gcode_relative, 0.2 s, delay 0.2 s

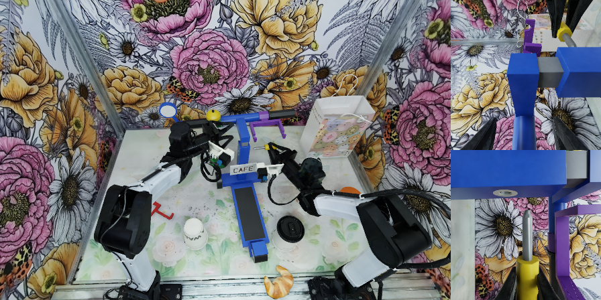R 427 -112 225, 87 50 5, -3 -4 100, 20. L 448 39 290, 46 -89 0, 1 0 -100, 62. Camera -109 72 860, 64 -2 -77, -3 -100 0

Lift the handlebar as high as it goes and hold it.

T1 G91 G1 X0.0 Y0.2 Z-1.3 A-0.2 B-0.2 C-0.3 S6.9
T2 G91 G1 X0.0 Y0.0 Z0.0 A0.0 B0.0 C0.0 S62.5
